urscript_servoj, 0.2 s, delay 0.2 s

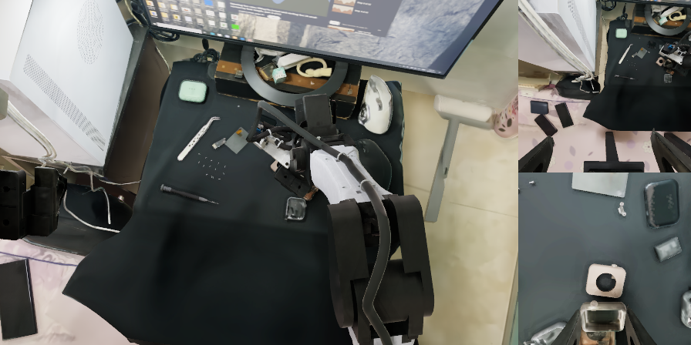R joints 15 140 88 -25 -8 -48, 454 -55 38, 18 21 -96, 89 -46 7, 37. L joints 13 78 98 -84 6 10, 277 250 437, 46 1 -89, 4 -100 0, 92. Camera 173 -28 949, 28 4 -96, 13 -99 0
servoj([0.2585, 2.4441, 1.5407, -0.4445, -0.1465, -0.8319]) # right
rq_move(151) # right
servoj([0.2325, 1.3563, 1.7053, -1.4589, 0.1012, 0.1777]) # left
rq_move(0) # left

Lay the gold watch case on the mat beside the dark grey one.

servoj([0.2845, 2.3808, 1.5418, -0.4839, -0.1131, -0.4243]) # right
rq_move(167) # right
